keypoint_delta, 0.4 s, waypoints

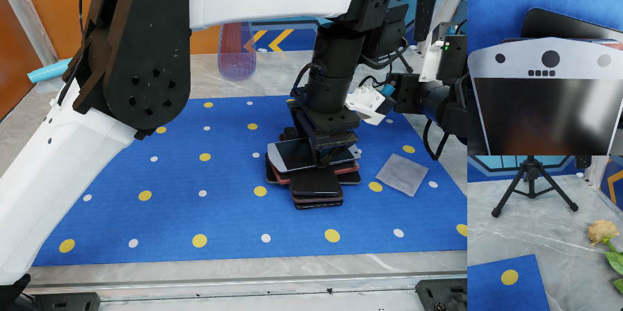R 351 307 497, 23 35 91, 97 -5 -23, 94. L 124 326 351, -1 100 -1, 22 0 -97, 69. Camera 392, -2 70 72, 100 3 0

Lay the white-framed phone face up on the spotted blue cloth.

R500498497497505497498502501 L480455495509500516503499491
